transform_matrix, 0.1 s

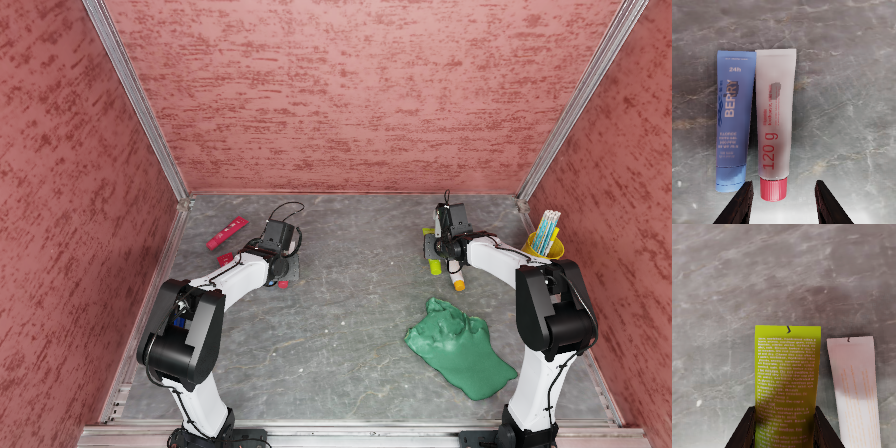R 485 -216 75, 58 6 -81, 2 -100 -6, 34. L 409 201 73, 50 -3 -86, 3 -100 6, 42. Camera -113 64 898, 64 0 -77, 0 -100 1
right matrix: 0.815 0.016 0.579 0.485 -0.022 -0.998 0.059 -0.216 0.579 -0.061 -0.813 0.075; gripper: 0.034
left matrix: 0.864 0.027 0.503 0.409 0.052 -0.998 -0.035 0.201 0.501 0.056 -0.864 0.073; gripper: 0.042

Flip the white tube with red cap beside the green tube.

right matrix: 0.826 -0.002 0.563 0.483 -0.010 -1.000 0.011 -0.226 0.563 -0.015 -0.826 0.063; gripper: 0.000
left matrix: 0.877 0.027 0.480 0.410 0.025 -1.000 0.012 0.203 0.480 0.002 -0.877 0.062; gripper: 0.041
